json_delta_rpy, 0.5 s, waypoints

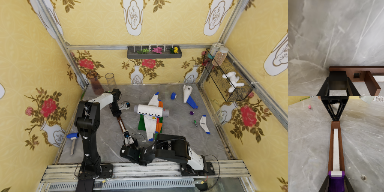R 201 133 24, 84 39 -39, 42 -91 -1, 22. L 384 220 27, 1 -3 -100, -90 -43 1, 25. Camera -109 17 849, 64 -1 -77, -2 -100 0

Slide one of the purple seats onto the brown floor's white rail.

{"right": {"position": {"x": 28.7, "y": 14.3, "z": 0.8}, "rotation": {"roll": 0.1, "pitch": -0.2, "yaw": -0.1}, "grip": 0.20}, "left": {"position": {"x": -1.9, "y": -2.7, "z": -1.0}, "rotation": {"roll": 0.1, "pitch": 0.2, "yaw": -0.6}, "grip": 0.12}}
